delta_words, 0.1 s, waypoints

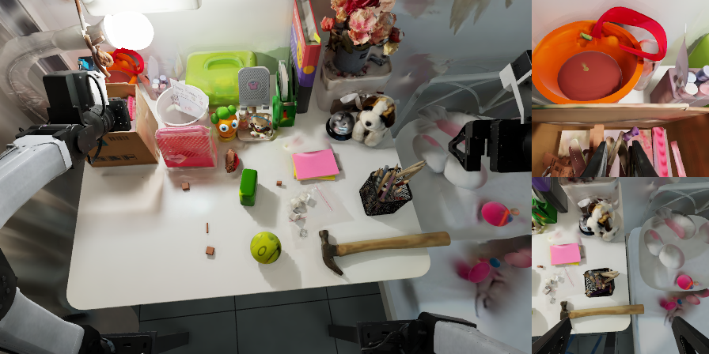R 339 412 240, -2 87 49, 100 0 4, 95. L -329 600 440, -5 65 76, 100 -1 7, 24. Camera 721, 1 91 41, 100 -2 0

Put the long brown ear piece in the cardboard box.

R right 0 L left 4 up 34 away 5 tipaway 8 ccw 1 tipleft 2 open 1
